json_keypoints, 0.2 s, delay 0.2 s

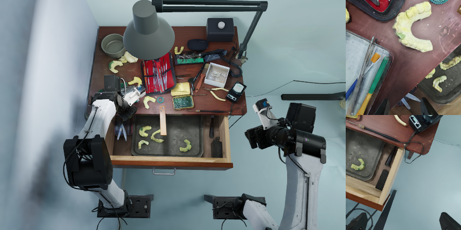R 268 -264 190, 40 14 -91, 35 -94 0, 85. L 400 225 43, 24 -17 -95, -72 -69 -6, 38. Camera 72 25 916, 33 2 -94, 1 -100 -1
{"right": {"points": [220.4, -281.8, 299.0, 250.1, -215.3, 190.2, 286.4, -313.6, 190.5]}, "left": {"points": [370.3, 245.3, 157.3, 378.8, 204.6, 41.1, 420.5, 244.6, 44.6]}}

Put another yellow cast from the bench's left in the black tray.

{"right": {"points": [220.5, -281.8, 299.1, 250.1, -215.0, 190.3, 286.5, -313.9, 190.5]}, "left": {"points": [415.3, 259.3, 168.5, 422.7, 209.8, 55.7, 467.2, 246.6, 57.3]}}
